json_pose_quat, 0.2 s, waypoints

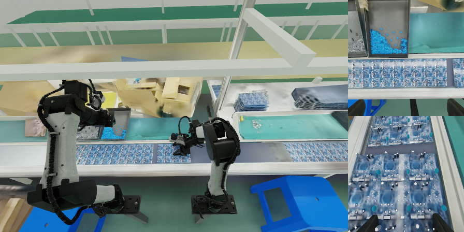R 281 -45 10, -7 79 -61, 100 2 -9, 62. L 272 271 294, 46 1 -89, -1 -100 -1, 94. Camera -129 -59 793, 65 2 -76, 0 -100 -2
{"right": {"position": [0.281, -0.045, 0.010], "rotation": [0.341, -0.641, -0.628, -0.280], "gripper": 0.062}, "left": {"position": [0.272, 0.271, 0.294], "rotation": [0.004, -0.971, 0.005, -0.237], "gripper": 0.094}}

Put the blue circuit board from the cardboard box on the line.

{"right": {"position": [0.286, -0.030, 0.001], "rotation": [0.294, -0.647, -0.644, -0.285], "gripper": 0.052}}
